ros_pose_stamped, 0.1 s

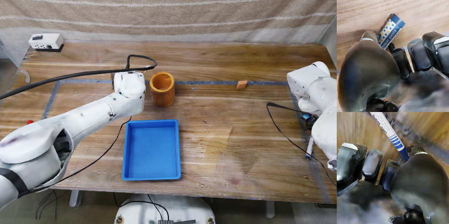R 513 -616 9, 0 0 -100, 26 97 0, 15, tips -6 -148 241, -8 -170 242, 5 -143 145, 30 -140 147, 46 -147 132. L 698 102 19, -9 14 -99, 84 55 1, 23, tips -44 149 232, -44 182 231, -22 150 141, 1 149 140, 15 160 128. Camera 159 -76 769, 50 2 -87, 0 -100 -3
right_pose: {position: {x: 0.5130, y: -0.6161, z: 0.0085}, orientation: {x: 0.129, y: 0.992, z: 0.001, w: 0.000}}
right_gripper: {position: 0.0147}
right_thumb: {thumb_x: -0.0061, thumb_y: -0.1475, thumb_z: 0.2412}
right_index: {index_x: -0.0077, index_y: -0.1699, index_z: 0.2423}
right_middle: {middle_x: 0.0048, middle_y: -0.1435, middle_z: 0.1448}
right_ring: {ring_x: 0.0298, ring_y: -0.1397, ring_z: 0.1466}
right_little: {little_x: 0.0462, little_y: -0.1471, little_z: 0.1323}
left_pose: {position: {x: 0.6985, y: 0.1024, z: 0.0191}, orientation: {x: -0.473, y: -0.877, z: -0.041, w: 0.071}}
left_gripper: {position: 0.0235}
left_thumb: {thumb_x: -0.0443, thumb_y: 0.1486, thumb_z: 0.2323}
left_index: {index_x: -0.0441, index_y: 0.1822, index_z: 0.2312}
left_middle: {middle_x: -0.0218, middle_y: 0.1498, middle_z: 0.1415}
left_ring: {ring_x: 0.0009, ring_y: 0.1492, ring_z: 0.1405}
left_little: {little_x: 0.0152, little_y: 0.1599, little_z: 0.1281}

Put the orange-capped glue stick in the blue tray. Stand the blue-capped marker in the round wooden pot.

right_pose: {position: {x: 0.5118, y: -0.6166, z: 0.0085}, orientation: {x: 0.129, y: 0.992, z: 0.000, w: 0.000}}
right_gripper: {position: 0.0033}
right_index: {index_x: -0.0077, index_y: -0.1701, index_z: 0.2424}
left_pose: {position: {x: 0.6986, y: 0.1024, z: 0.0191}, orientation: {x: -0.473, y: -0.877, z: -0.042, w: 0.071}}
left_gripper: {position: 0.0118}
left_thumb: {thumb_x: -0.0446, thumb_y: 0.1480, thumb_z: 0.2326}
